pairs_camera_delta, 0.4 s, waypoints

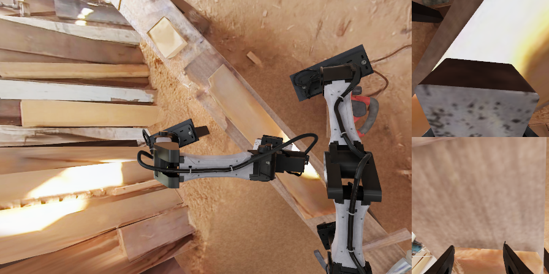R 422 281 798, 37 -12 92, -84 39 38, 55. L 229 44 846, 34 -10 94, -11 98 14, 62. Camera 898, -36 11 -93

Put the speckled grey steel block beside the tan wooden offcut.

R: position x=+1 y=-2 z=+15 rotation rx=+0.0 ry=-0.4 rz=+0.6 grip=-1 | L: position x=+0 y=+3 z=-30 rotation rx=+0.8 ry=+4.2 rz=+0.7 grip=-41
